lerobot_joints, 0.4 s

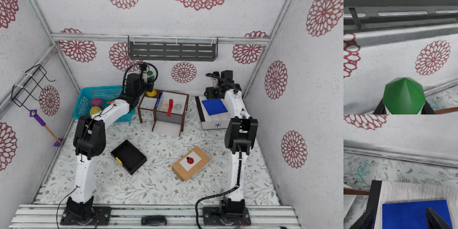R joints -3 134 128 -43 -15 -7, 610 -297 164, 65 22 -73, 20 -97 -11, 63. L joints -21 132 111 13 -1 0, 638 56 262, 93 -35 -13, -36 -93 0, 32. Camera -147 -51 881, 64 -1 -77, 0 -100 2
{"right_j1.pos": -3.5, "right_j2.pos": 134.5, "right_j3.pos": 127.8, "right_j4.pos": -43.4, "right_j5.pos": -14.6, "right_j6.pos": -6.8, "right_grip.pos": 69, "left_j1.pos": -20.9, "left_j2.pos": 131.6, "left_j3.pos": 110.8, "left_j4.pos": 12.9, "left_j5.pos": -0.9, "left_j6.pos": -0.2, "left_grip.pos": 35}

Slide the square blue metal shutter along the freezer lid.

{"right_j1.pos": -3.7, "right_j2.pos": 140.4, "right_j3.pos": 133.8, "right_j4.pos": -42.8, "right_j5.pos": -12.9, "right_j6.pos": -11.5, "right_grip.pos": 70, "left_j1.pos": -20.9, "left_j2.pos": 131.9, "left_j3.pos": 110.8, "left_j4.pos": 12.9, "left_j5.pos": -0.7, "left_j6.pos": 0.0, "left_grip.pos": 20}
